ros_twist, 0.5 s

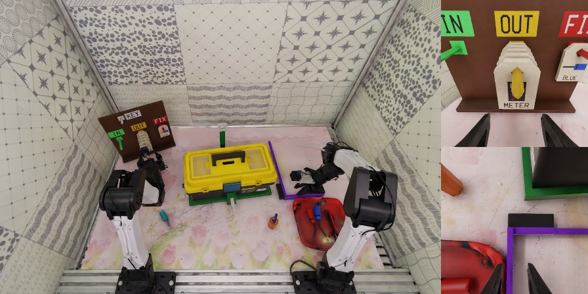R 321 -279 65, -6 54 -84, 100 8 -2, 28. L 486 373 95, 91 40 -11, 41 -91 0, 57. Camera -107 29 895, 62 2 -78, 0 -100 -2

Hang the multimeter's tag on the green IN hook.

right_twist: {linear: {x: 0.000, y: 0.000, z: 0.000}, angular: {x: 0.00, y: 0.00, z: 0.00}}
right_gripper: {position: 0.028}
left_twist: {linear: {x: 0.031, y: 0.012, z: 0.002}, angular: {x: 0.00, y: 0.00, z: 0.00}}
left_gripper: {position: 0.058}
